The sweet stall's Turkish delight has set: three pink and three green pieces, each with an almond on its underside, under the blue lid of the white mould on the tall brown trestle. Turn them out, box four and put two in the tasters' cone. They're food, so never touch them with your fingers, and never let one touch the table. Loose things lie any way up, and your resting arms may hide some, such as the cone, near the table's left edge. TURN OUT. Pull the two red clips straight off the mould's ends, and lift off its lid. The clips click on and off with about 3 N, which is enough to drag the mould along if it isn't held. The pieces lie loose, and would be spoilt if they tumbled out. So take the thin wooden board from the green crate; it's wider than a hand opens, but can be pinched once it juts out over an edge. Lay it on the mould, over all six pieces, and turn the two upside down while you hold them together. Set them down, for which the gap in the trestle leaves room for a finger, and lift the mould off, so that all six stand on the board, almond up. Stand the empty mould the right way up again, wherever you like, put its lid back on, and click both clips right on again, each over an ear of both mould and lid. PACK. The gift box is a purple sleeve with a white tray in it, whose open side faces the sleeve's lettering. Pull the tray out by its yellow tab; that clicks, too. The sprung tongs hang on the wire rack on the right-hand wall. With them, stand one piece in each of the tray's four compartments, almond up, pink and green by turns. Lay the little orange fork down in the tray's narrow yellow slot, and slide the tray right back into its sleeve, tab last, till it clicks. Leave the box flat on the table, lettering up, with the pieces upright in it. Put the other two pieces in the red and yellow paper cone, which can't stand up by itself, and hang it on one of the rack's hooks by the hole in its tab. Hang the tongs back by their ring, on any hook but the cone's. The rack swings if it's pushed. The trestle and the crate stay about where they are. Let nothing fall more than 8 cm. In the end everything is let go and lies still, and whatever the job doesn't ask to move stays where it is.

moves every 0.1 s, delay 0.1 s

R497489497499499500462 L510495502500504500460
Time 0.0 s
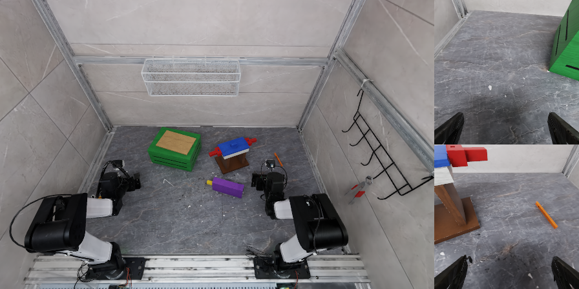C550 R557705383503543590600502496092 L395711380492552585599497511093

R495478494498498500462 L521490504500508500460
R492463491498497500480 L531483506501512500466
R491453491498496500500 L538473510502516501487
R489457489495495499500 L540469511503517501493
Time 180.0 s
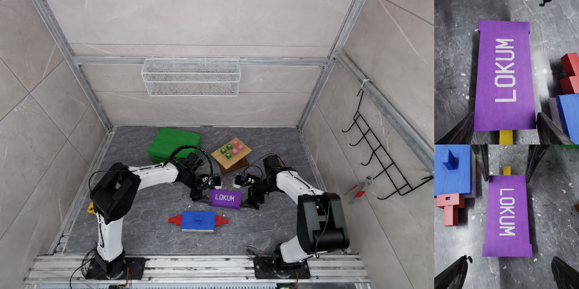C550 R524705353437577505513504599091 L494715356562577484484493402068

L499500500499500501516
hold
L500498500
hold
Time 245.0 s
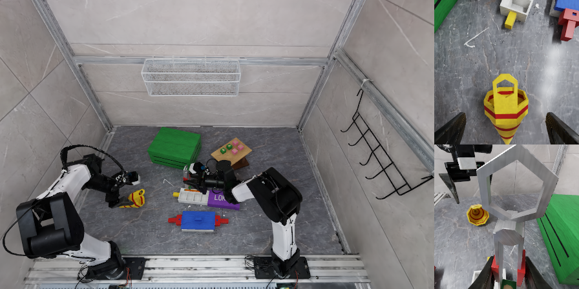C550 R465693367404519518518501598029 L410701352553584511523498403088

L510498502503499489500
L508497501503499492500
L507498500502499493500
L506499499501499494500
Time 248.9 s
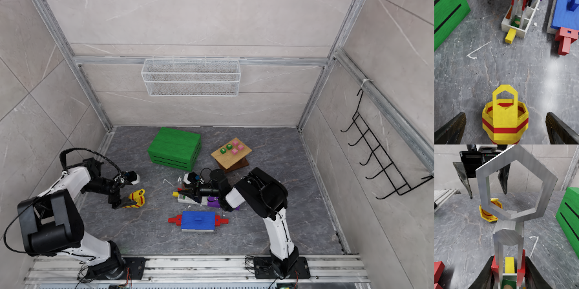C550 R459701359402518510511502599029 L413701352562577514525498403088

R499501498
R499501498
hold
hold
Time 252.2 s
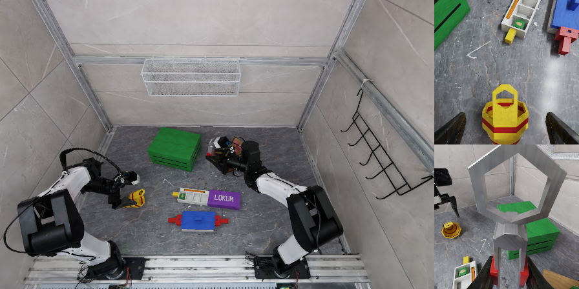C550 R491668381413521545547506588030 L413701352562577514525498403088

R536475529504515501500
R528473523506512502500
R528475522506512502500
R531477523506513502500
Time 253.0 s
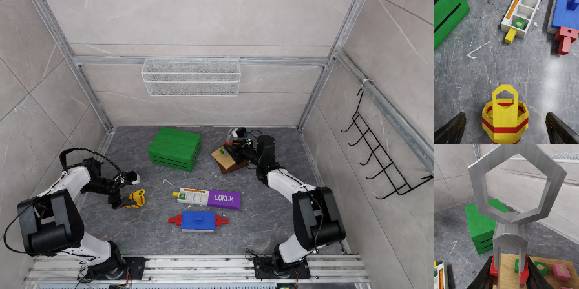C550 R511666395426522564566506575030 L413701352562577514525498403088

R525486522505511501500
R523488521504510501500
R521488520505509501500
R513485515506507501500
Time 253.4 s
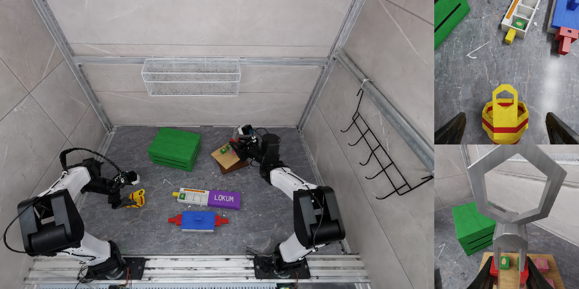C550 R517666399431522569572506569030 L413701352562577514525498403088

R509488512506505501500
R506489510506504501500
R506492510506504501500
R506493510506504500500
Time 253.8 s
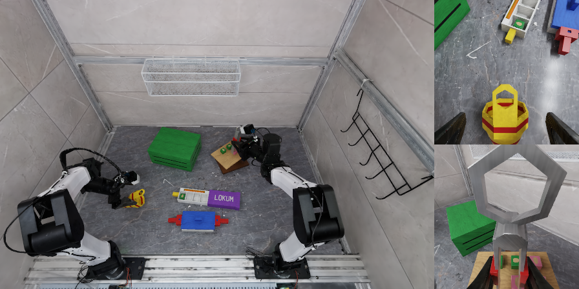C550 R519667401433522571573507568030 L413701352562577514525498403088

R507495509506504500500
R507497508506504500500
R507496507506504500500
R506496505506504500500
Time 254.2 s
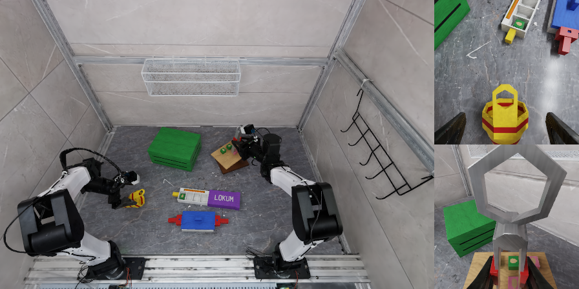C550 R520668402434521572574506567030 L413701352562577514525498403088

R505496504505503500500
R505495504505503500500
R504495504504503500500
R504495504504503500500
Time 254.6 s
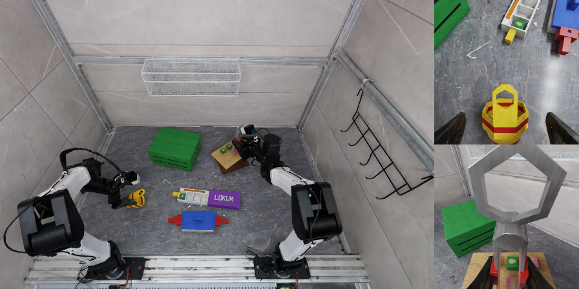C550 R520668402434520572574505567030 L413701352562577514525498403088

R504496503503503500500
R503497502
R502499502
hold
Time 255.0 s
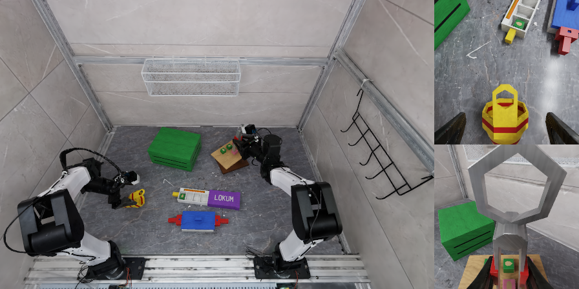C550 R521667403436518574576503565030 L413701352562577514525498403088

hold
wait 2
R498502501498499499500
R496504503497499498500
R494505504495499496500
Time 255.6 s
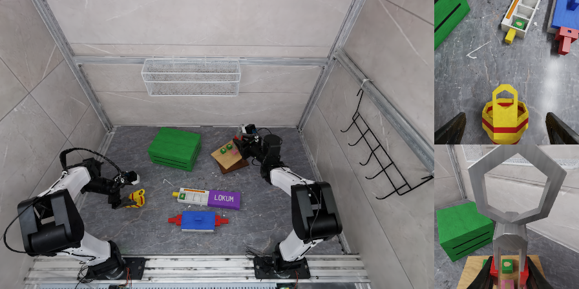C550 R521668403436518575576503564030 L413701352562577514525498403088

R492504506495499495500
R494499506497499496500
R494497503499498497500
R494498501499498497500
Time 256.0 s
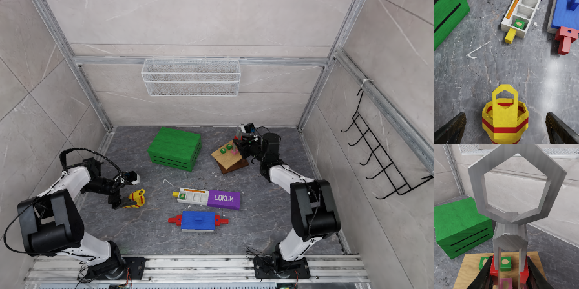C550 R521670405437523574577505563030 L413701352562577514525498403088

R494497500500498498500
R494495501
R494494501
R495494501
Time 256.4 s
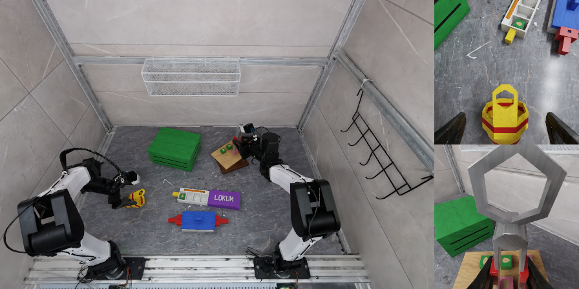C550 R521670405437525574577505564030 L413701352562577514525498403088

R497497500
hold
hold
R500504500
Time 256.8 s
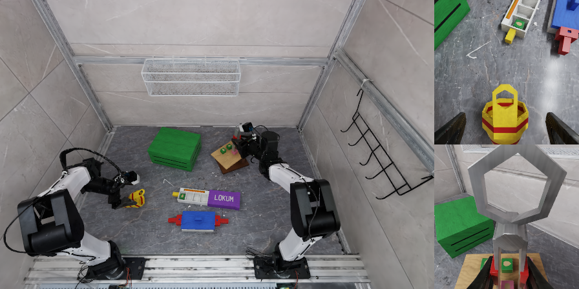C550 R520669405437525573576503565030 L413701352562577514525498403088

R500508500
R500510500
R500508500
R500508499
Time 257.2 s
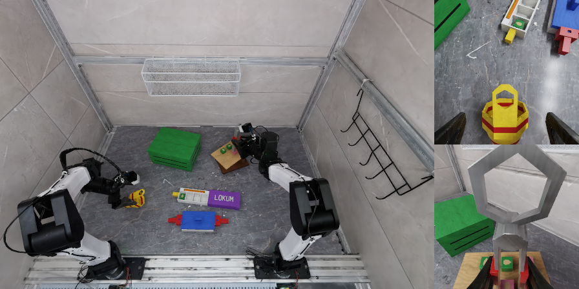C550 R520671406437526573576504565030 L413701352562577514525498403088

R500509498
R500512498
R500515497
R500512497
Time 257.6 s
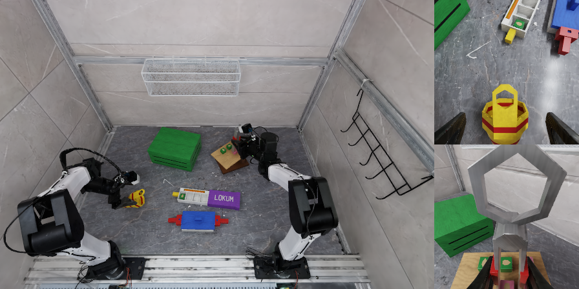C550 R520672406437525573576504565030 L413701352562577514525498403088

R500508496
R501505497
R501504497
R500505496
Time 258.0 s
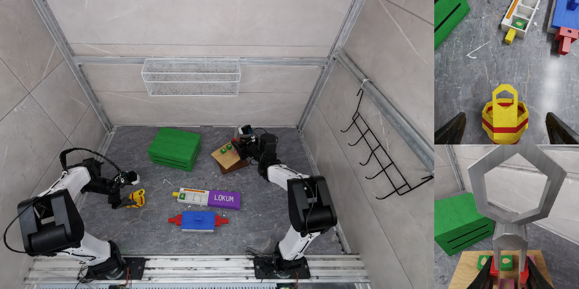C550 R520674406437525573576503565030 L413701352562577514525498403088

R501505496
R500505497
hold
hold
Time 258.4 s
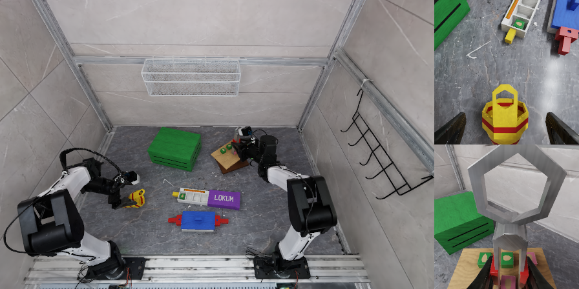C550 R520675405437525573576503565030 L413701352562577514525498403088

hold
hold
hold
hold
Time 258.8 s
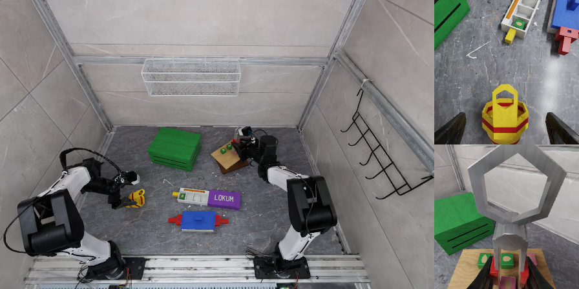C550 R520675405437524573576503565030 L413701352562577514525498403088

R500501499499500500492
R500501500499500500492
R500501499499500500493
R500501499499500500494
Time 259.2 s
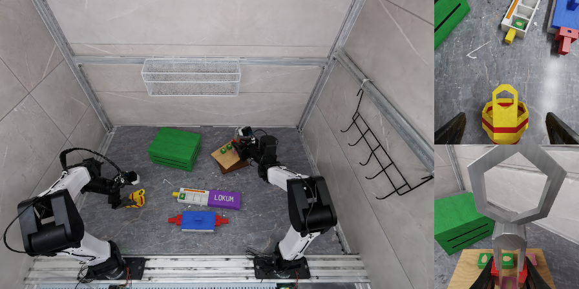C550 R520675405437524573576503565027 L413701352562577514525498403088

R500501499499500500494
R500501500499500500504
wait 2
R500489499
R500477499
R500467498
R499456497
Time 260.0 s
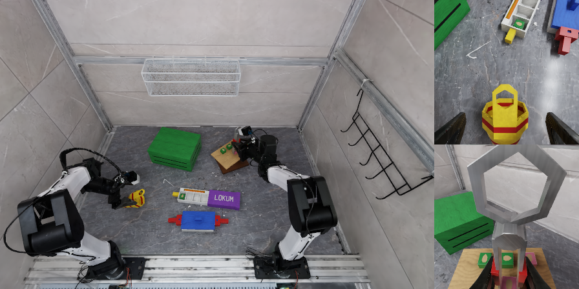C550 R520675405437526573576504565027 L413701352562577514525498403088

R495452487503497500500
R492455477504494500500
R488467465503490500500
R484477459502487500500
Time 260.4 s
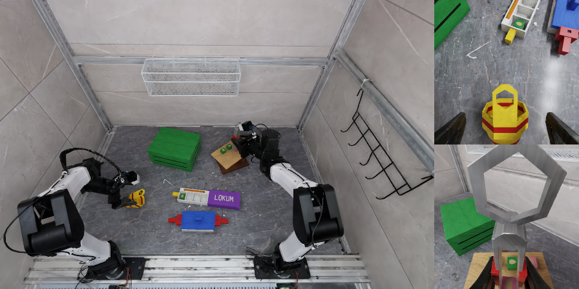C550 R518665401435527571575505566027 L413701352562577514525498403088

R483488455501486500500
R480497453500485499500
R480500453501485499500
R479498454502485500500
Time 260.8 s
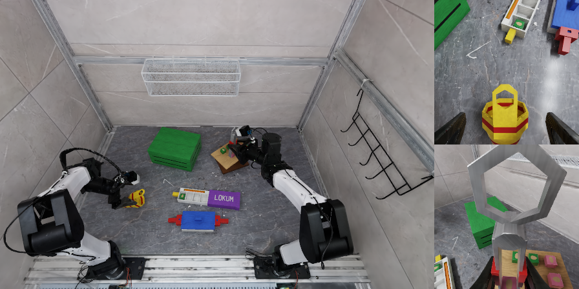C550 R513662389427527562566505575027 L413701352562577514525498403088

R476501457503485500500
R473504461503485500500
R475505468503486500500
R474509475503487501500
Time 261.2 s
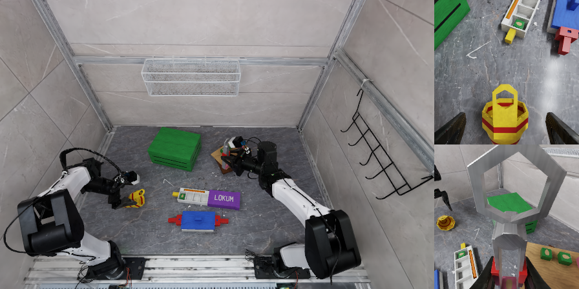C550 R505666376418528551554506584027 L413701352562577514525498403088

R472510480505487502500
R470511483506487502500
R468517489505487502500
R468519493505488502500
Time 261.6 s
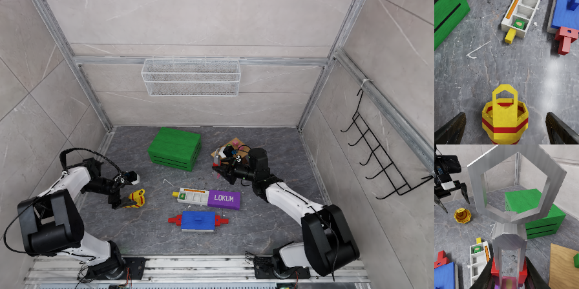C550 R496672369413529539543507590027 L413701352562577514525498403088

R467519495506488502500
R476510496506491503500
R476508496507491503500
R475507497507491503500
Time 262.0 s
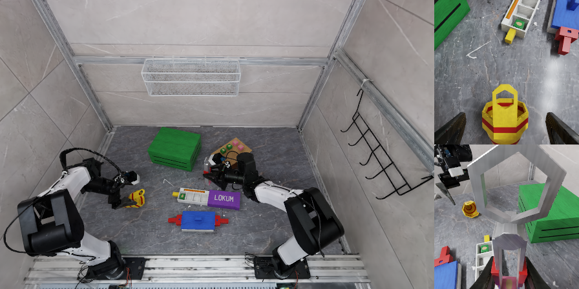C550 R486682367409530530533508594027 L413701352562577514525498403088

R473511497506491503500
R475510498505491503500
R482498501506494504500
R486493503508495505500
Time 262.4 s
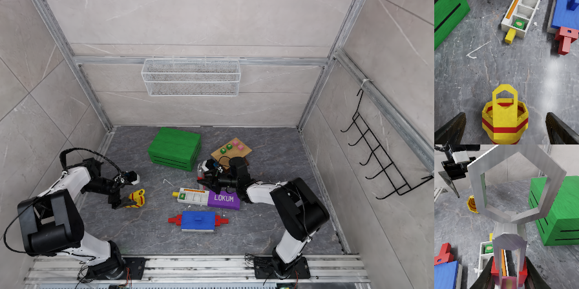C550 R480691365407531522526509596027 L413701352562577514525498403088

R488490504508496505500
R488493504507496504500
R489495504506496503500
R490494504506496504500
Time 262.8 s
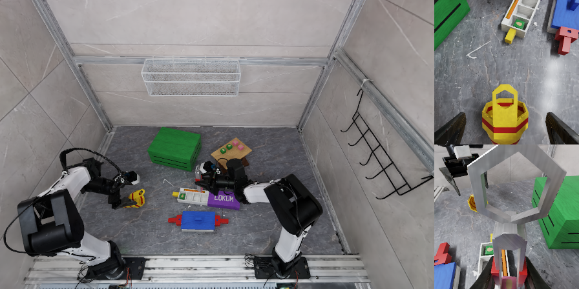C550 R477693365407530520524508597027 L413701352562577514525498403088

R491494504506497504500
R491494503506497504500
R491495503505497503500
R493493503505497503500
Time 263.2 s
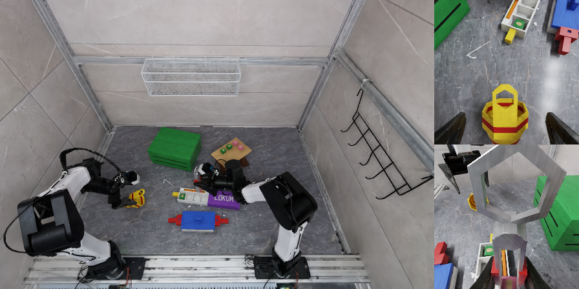C550 R476695365406529519522507597027 L413701352562577514525498403088

R494491503505498503500
R495489503505498503500
R495490503504498503500
R496490503504498502500
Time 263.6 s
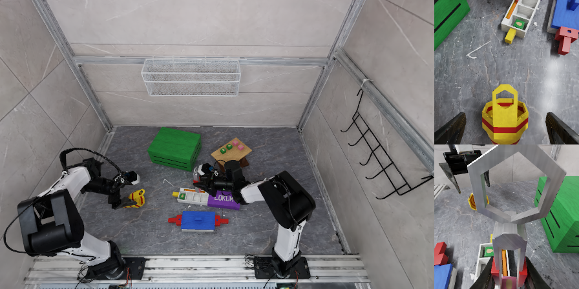C550 R475696365406528519521506597027 L413701352562577514525498403088

R496491503504498502500
R496492503504498502500
R497494502503499502500
R499497501
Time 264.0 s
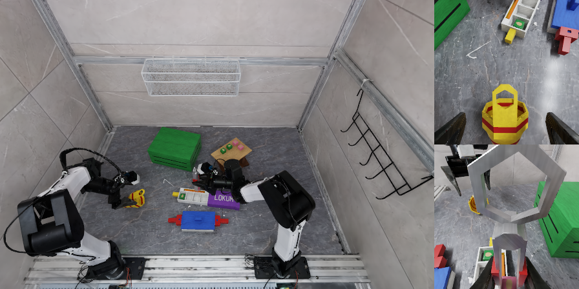C550 R474694366405526518520504598027 L413701352562577514525498403088

hold
hold
hold
hold
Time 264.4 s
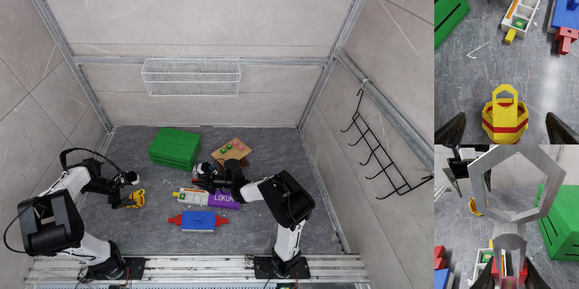C550 R474693366405525518519503598027 L413701352562577514525498403088

R495501494499499499500
R489501488498497499500
R485501483498496499500
R484501483498496499500
R485501484497497498500
R485501486497497498500
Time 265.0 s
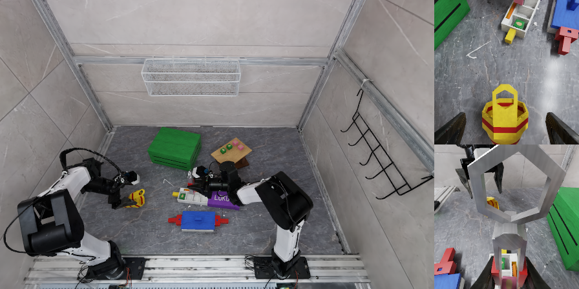C550 R469693360404525511513503599027 L413701352562577514525498403088

R490501492497499498500
R496502498497501498500
R501508503497503498500
R502512504497504498500
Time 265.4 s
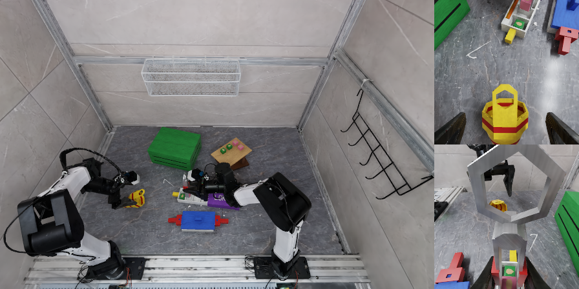C550 R465692356403525507508502600027 L413701352562577514525498403088

R502516504497504498500
R502517504497504498500
R503517503498503498500
R503515502498503499500
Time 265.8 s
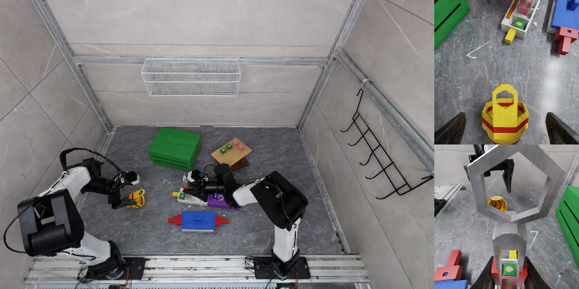C550 R465695357404526507508503600027 L413701352562577514525498403088

R503514502498503499500
R504514501498503499500
R504515500498503499500
R504515500497503498500
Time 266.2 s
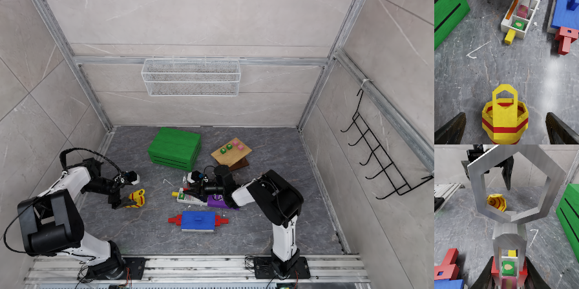C550 R464698357404525507508503600027 L413701352562577514525498403088

R505513500497503498500
R505510500497503498500
R505508500497503499500
R505508500497503498500
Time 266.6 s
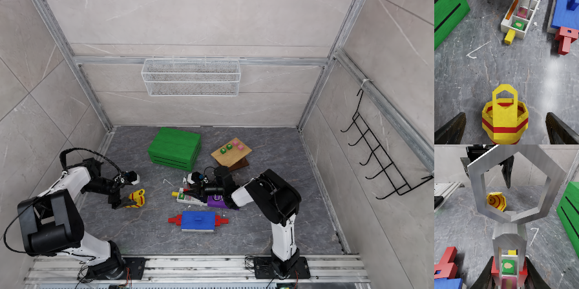C550 R464699357403525507508503600027 L413701352562577514525498403088

R505509500497503498500
R504508500497503498500
R503505501498502499500
R502503501
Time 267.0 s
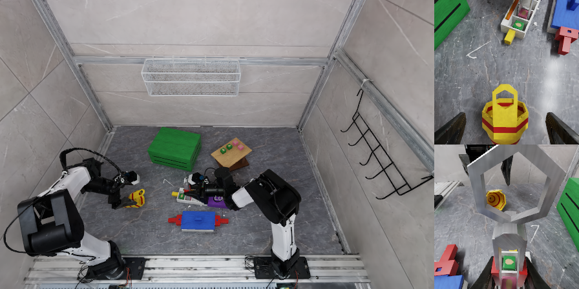C550 R465701357404526508510504599027 L413701352562577514525498403088

hold
hold
hold
hold
R500499500500500500514
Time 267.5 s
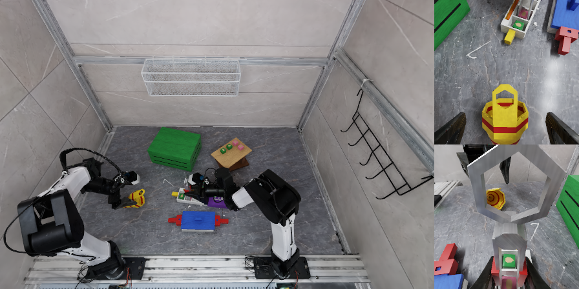C550 R465701357404527509511505599027 L413701352562577514525498403088

hold
R500500500500500500496
R500500500500500500489
R500500500500500500494
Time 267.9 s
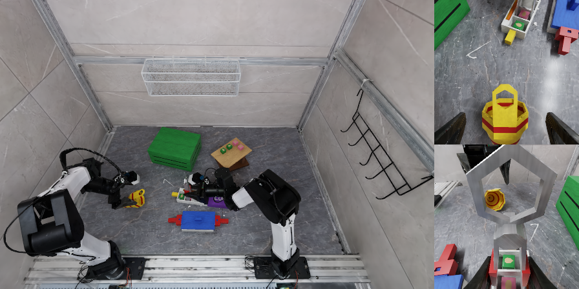C550 R465701357404526509511505599033 L413701352562577514525498403088

hold
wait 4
R500491500
R500480499
R500471499
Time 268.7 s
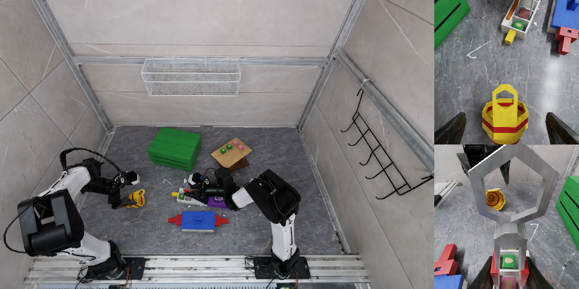C550 R465701357404527509511505599030 L413701352562577514525498403088

R500460500
R503455506501502501500
R505455511501504500500
R513453520500508500500
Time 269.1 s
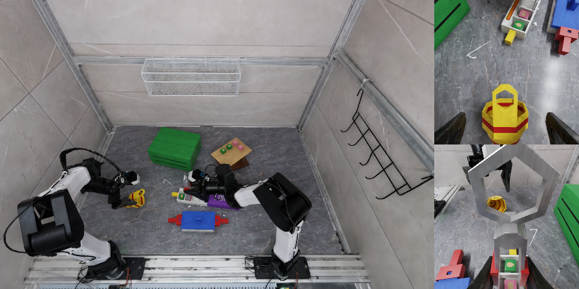C550 R466693356404527509511505599030 L413701352562577514525498403088

R521452529500512500500
R530449538500517500500
R535447542500520500500
R538448544499521500500
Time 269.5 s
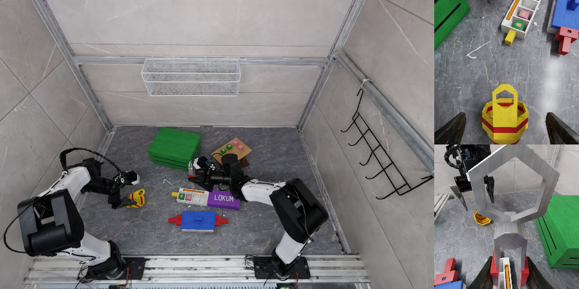C550 R473680365406526522524505597030 L413701352562577514525498403088

R540450545499522500500
R537461542499521500500
R534470537499519500500
R530476533499517500500
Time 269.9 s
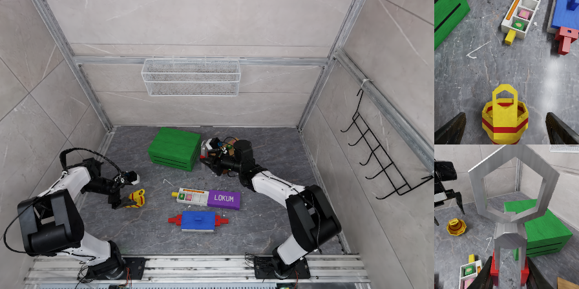C550 R485668380413526542545505589030 L413701352562577514525498403088

R530478533500517500500
R531477535502518501500
R532479537502518501500
R523483527502513501500
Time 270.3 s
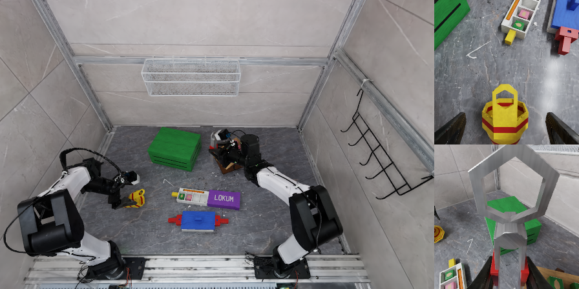C550 R495666390422528556560506580030 L413701352562577514525498403088

R520486526502512501500
R518490525502511501500
R519490526502511501500
R518487525503511501500
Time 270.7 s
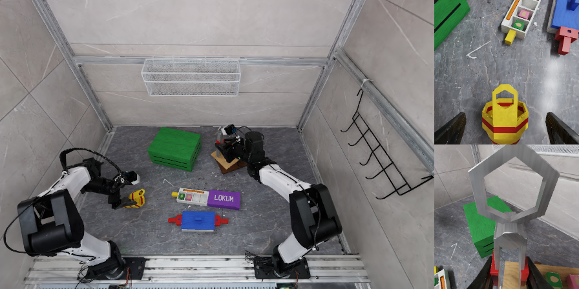C550 R502667396429529564569507572030 L413701352562577514525498403088

R515483522504509501500
R509485516505506501500
R506488512505504501500
R504491510505503502500
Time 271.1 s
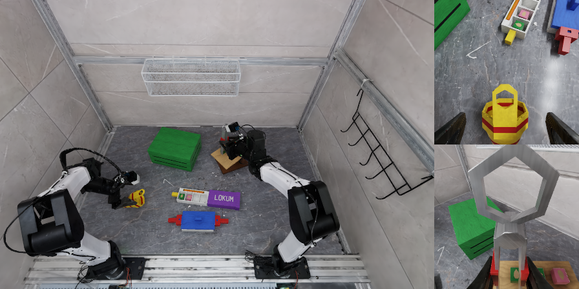C550 R506668401435531569574507567030 L413701352562577514525498403088

R503492508505503502500
R503494508505502502500
R503497506504502501500
R503498505504502501500
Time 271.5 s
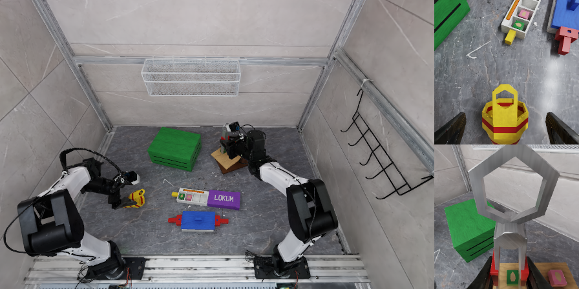C550 R507669403436529571575507565030 L413701352562577514525498403088

R503497504503502501500
R502494503503501501500
R502492503503501501500
R502492503503501501500
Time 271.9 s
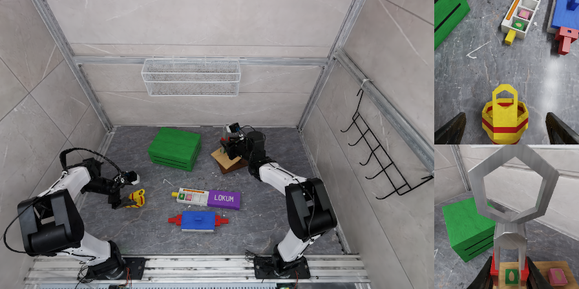C550 R507670403436529571576507565030 L413701352562577514525498403088

R502492503503501501500
R502493503503501500500
R501494502
R500496501
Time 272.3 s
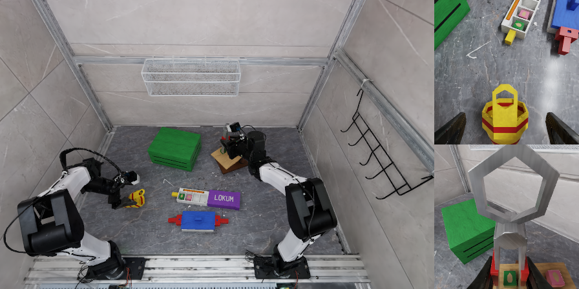C550 R508669403437528572576506564030 L413701352562577514525498403088

R500496501
R500496500
R499496500
R499497500
R499497500
R499497500
R499497500
R500497500
R500497500
R500497500
R495500503502499501500
R492502506503499502500
R492503506503499502500
